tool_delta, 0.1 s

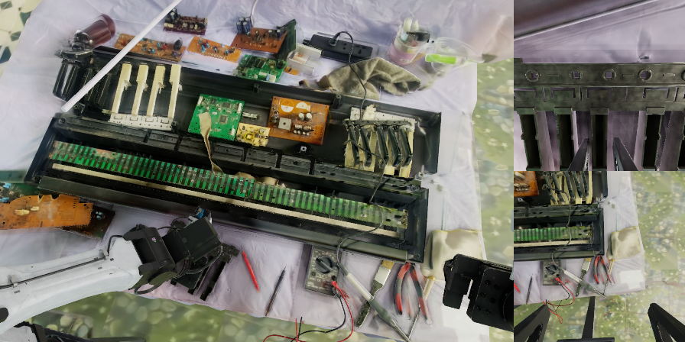R 308 508 68, 13 88 46, 97 -1 -26, 95. L -149 806 136, 5 99 14, 90 2 -43, 24. Camera 828, 0 92 40, 100 0 0

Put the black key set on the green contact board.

L503499500499500500499
